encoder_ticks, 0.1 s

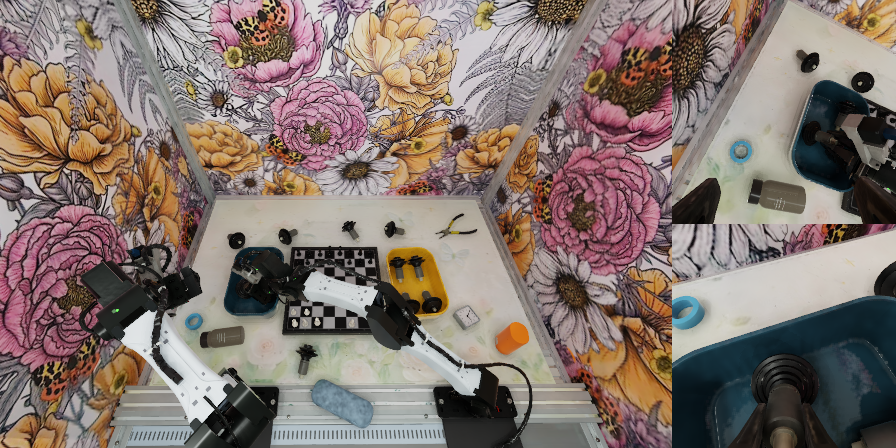R joints 62 153 136 -22 -6 -5, 306 320 65, 26 73 -63, 94 -34 -1, 26. L joints 51 56 65 -64 29 16, 207 435 255, 69 9 -72, 35 -91 22, 92. Camera -129 61 887, 64 -1 -77, 0 -100 1
2757,3791,3594,1803,1979,1996,26,2630,2681,2782,1322,2372,2234,92

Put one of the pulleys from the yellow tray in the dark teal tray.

2753,3796,3594,1826,1973,1995,0,2630,2681,2782,1322,2372,2234,92
